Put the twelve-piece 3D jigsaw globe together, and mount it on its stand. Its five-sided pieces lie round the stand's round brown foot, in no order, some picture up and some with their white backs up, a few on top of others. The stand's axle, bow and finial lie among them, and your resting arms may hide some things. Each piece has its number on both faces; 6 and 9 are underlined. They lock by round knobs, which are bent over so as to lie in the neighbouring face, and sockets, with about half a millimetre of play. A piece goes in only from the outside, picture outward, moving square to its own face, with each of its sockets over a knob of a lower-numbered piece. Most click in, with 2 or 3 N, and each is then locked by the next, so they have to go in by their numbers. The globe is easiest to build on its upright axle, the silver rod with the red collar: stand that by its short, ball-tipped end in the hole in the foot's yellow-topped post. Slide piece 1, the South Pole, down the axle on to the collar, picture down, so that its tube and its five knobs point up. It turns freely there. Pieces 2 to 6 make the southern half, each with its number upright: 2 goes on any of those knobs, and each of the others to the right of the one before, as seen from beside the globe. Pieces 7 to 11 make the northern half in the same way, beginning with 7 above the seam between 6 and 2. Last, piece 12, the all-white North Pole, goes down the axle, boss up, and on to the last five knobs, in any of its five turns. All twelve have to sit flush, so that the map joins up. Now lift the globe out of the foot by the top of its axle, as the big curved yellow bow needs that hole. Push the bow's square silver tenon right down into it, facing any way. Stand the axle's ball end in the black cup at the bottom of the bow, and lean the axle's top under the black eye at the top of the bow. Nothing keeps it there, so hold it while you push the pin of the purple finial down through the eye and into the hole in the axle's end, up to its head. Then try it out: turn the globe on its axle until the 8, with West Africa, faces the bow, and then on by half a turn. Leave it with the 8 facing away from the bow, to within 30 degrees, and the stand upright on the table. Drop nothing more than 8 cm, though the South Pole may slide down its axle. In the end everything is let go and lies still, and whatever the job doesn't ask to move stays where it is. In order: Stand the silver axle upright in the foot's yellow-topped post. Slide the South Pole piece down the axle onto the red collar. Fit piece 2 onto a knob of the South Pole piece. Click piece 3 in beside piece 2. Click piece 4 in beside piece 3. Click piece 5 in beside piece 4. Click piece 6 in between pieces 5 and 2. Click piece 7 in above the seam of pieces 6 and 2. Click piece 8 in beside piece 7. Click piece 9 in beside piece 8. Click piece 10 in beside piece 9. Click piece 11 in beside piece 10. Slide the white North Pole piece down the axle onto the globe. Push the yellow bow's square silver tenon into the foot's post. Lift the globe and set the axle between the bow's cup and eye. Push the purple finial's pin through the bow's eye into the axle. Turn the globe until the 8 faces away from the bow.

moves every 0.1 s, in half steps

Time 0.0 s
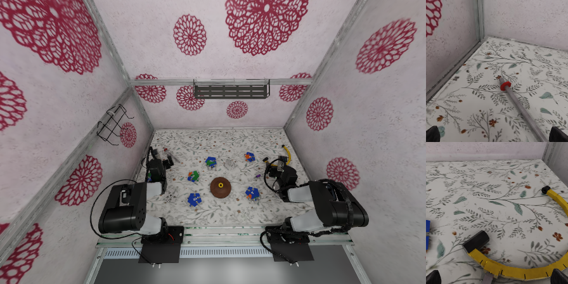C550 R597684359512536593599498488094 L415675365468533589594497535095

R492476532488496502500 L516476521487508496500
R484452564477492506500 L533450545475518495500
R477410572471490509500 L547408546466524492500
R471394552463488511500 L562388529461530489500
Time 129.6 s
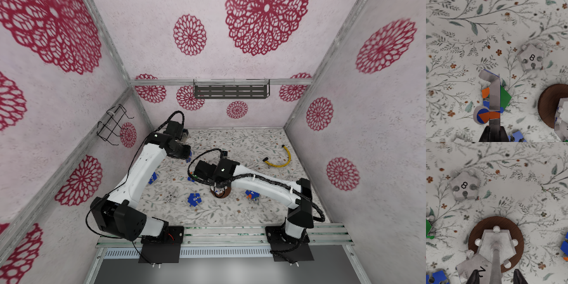C550 R509655325510584553599499483030 L463647349519591536597489478008

R505494503
R504488499
R503482493
R501472486
R500468480
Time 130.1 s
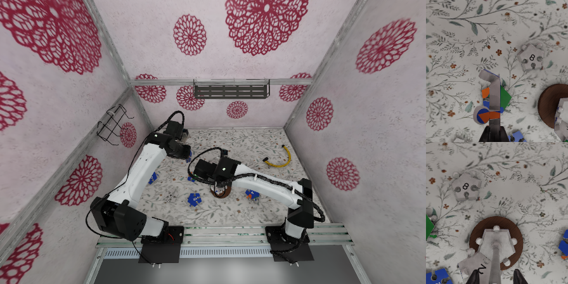C550 R509653325509584553599500483030 L463647349519591536597489478008

R501462473498498498500
R505460471497496496500
R516466479491488494500
R524474487486480490500
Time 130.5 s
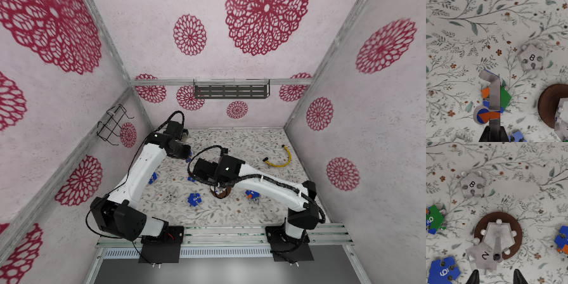C550 R508645321506585553599500488030 L463647349519591536597489478009

R531476492482468489500
R533466494482458493500
R535452493483450497500
R535444489486446501500
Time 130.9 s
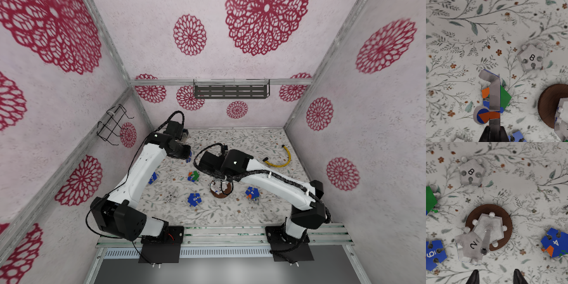C550 R512642321502589545600495506030 L463647349519591536597489478009

R532446486488442502500
R526450485490442502500
R523452483493440503500
R523454481494440503500
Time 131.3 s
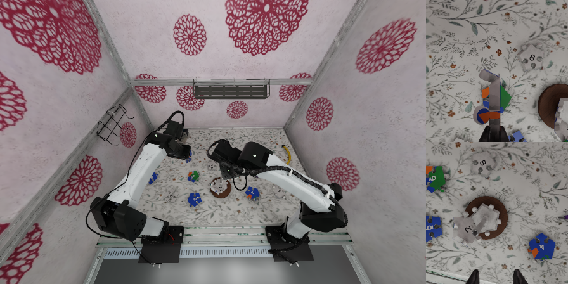C550 R517635320491592538595497531030 L463647349519591536597489478009

R521450482497440507500
R521448480500440508500
R517452481501438508500
R513454481503438507500
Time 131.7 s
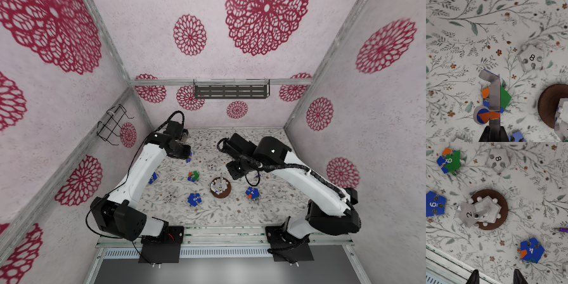C550 R520630319480592532584499555030 L463647349519591536597489478009

R507462484505446507500
R504470487505454507500
R502476487505462507500
R500478490505468507500
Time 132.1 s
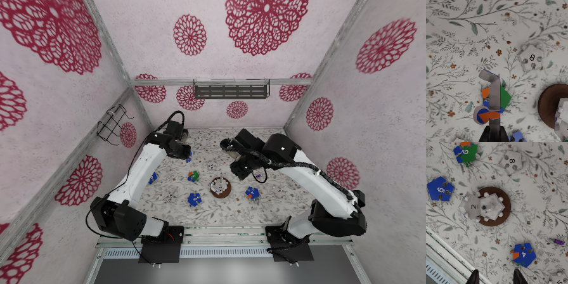C550 R521627317473592528571499571030 L463647349519591536597489478009

R499480492505464507505
R499482494505458507505
R499484496503460507500
R497486494503464507500
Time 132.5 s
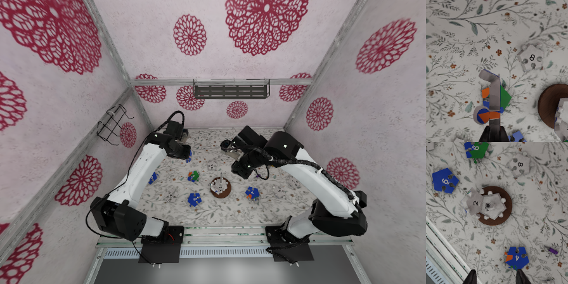C550 R522627318470592524558498581034 L463647349519591536597489478009

R493488493503466507500
R493490495503468507500
R490498500503460506500
R487506505501454504500
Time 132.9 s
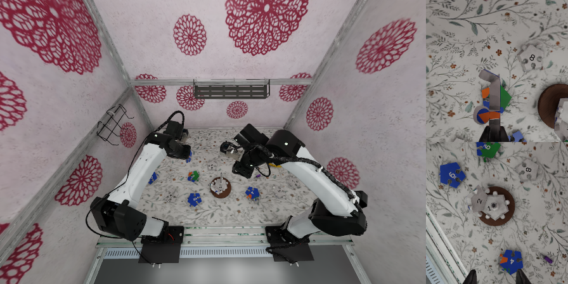C550 R521627318466592519545498589034 L463647349519591536597489478009

R479518508498446502500
R474530511496442501500
R470536514494440503500
R472534513495440507500
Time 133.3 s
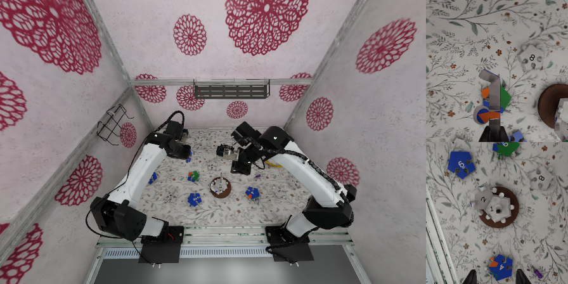C550 R520632320465593510526500597034 L463647349519591536597489478009

R474530511496438511500
R474530511497438515500
R474530513495438517500
R474532515495440519500
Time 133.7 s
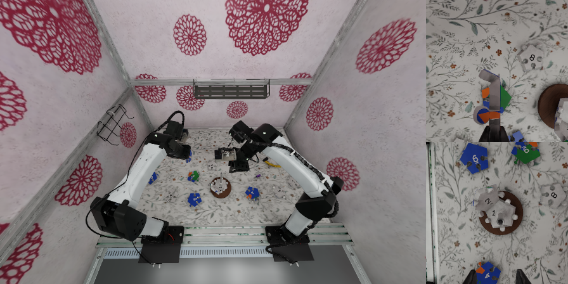C550 R517639324462593495496503600034 L463647349519591536597489478009

R477520508497454517500
R478514504497458519500
R480508504498462523500
R483510507496464523500
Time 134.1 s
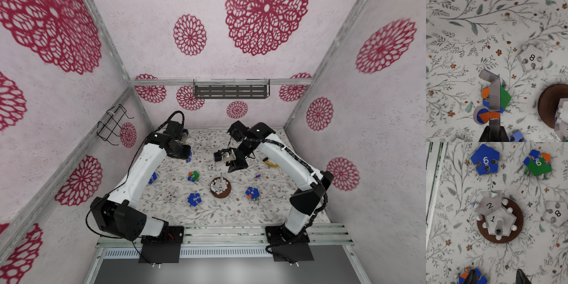C550 R516642326459590487477503597034 L463647349519591536597489478009

R485510507495472517500
R484510503497476517500
R484508501497476517500
R488506502495476519500
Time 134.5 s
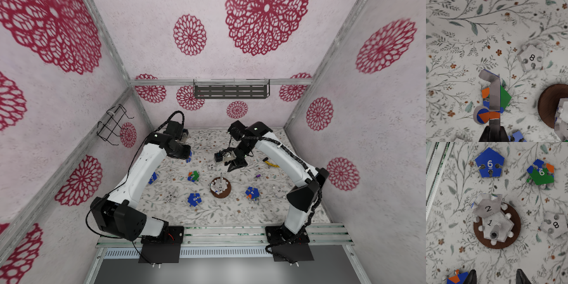C550 R515644327457588483466502594034 L463647349519591536597489478009

R489512506495476517500
R489514506493478518500
R488508500495484515500
R489498496494490513500
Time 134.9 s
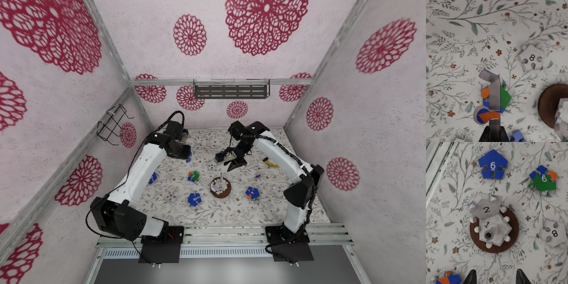C550 R514647329455587478458501591034 L463647349519591536597489478009

R491496494496494511500
R493496493496496509500
R493496495496496509500
R493496495493498507500
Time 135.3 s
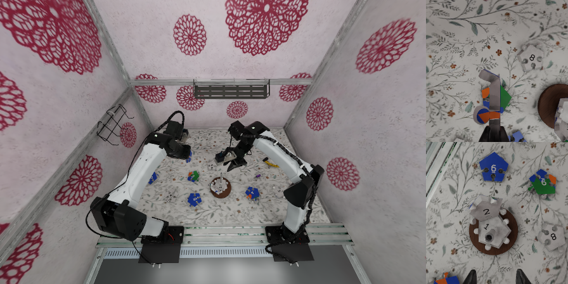C550 R514646329453586478456500590034 L463647349519591536597489478009

R495498495495498507500
R497500496495500505500
hold
R500504498
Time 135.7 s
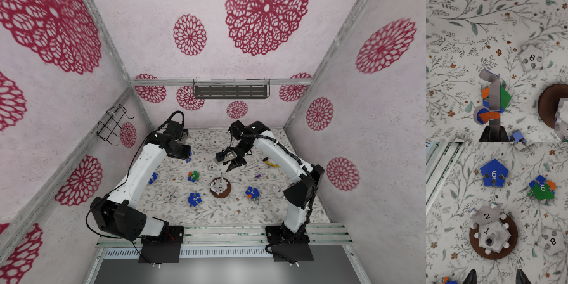C550 R513645328451584476456500590034 L463647349519591536597489478009

R502504498
R502504500
R502504500
hold
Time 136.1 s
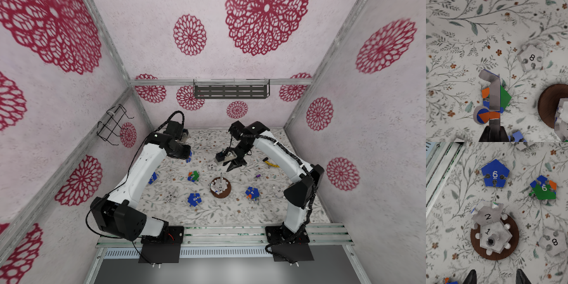C550 R513646328451584475456501590034 L463647349519591536597489478009

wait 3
R491514494502498498500
R483524487
R479528484
R479516486
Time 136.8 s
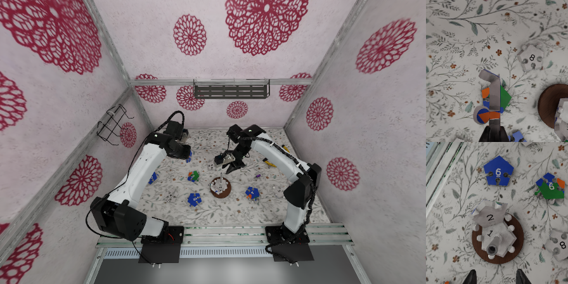C550 R512651327453584473455504589034 L463647349519591536597489478009

R480504490506500501500
R484498493509502502500
R486498490508502500500
R488498488506502501500
